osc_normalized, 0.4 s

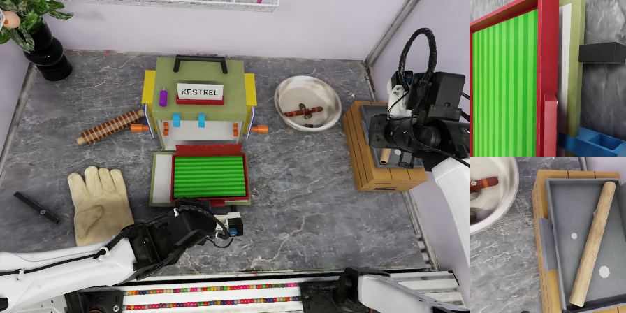R 330 -376 228, 56 -27 -78, -15 -96 22, 18. L 214 22 60, 66 -38 -65, -71 -2 -71, 6. Camera 12 22 734, 44 -10 -89, -5 -99 9

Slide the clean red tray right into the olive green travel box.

[0.000, 0.000, 0.000, 0.000, 0.000, 0.000, 0.60, 0.008, 0.102, -0.003, -0.010, 0.003, -0.050, 1.00]
